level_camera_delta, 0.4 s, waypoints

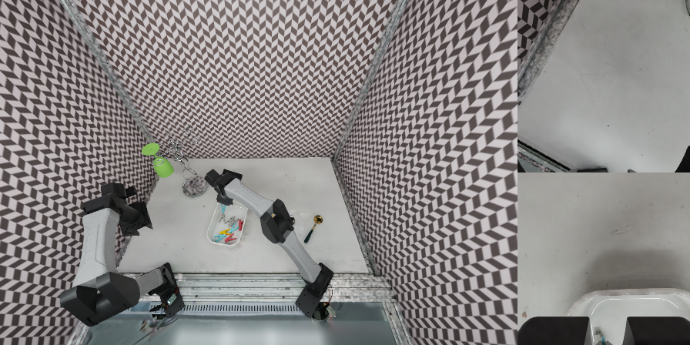R -179 794 461, -7 91 41, 95 18 -25, 2. L -476 704 289, -15 96 26, 87 0 49, 49. Camera 881, -1 77 64, 100 2 0

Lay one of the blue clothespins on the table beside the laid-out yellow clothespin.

R502481498502500503498 L500500500500500500499
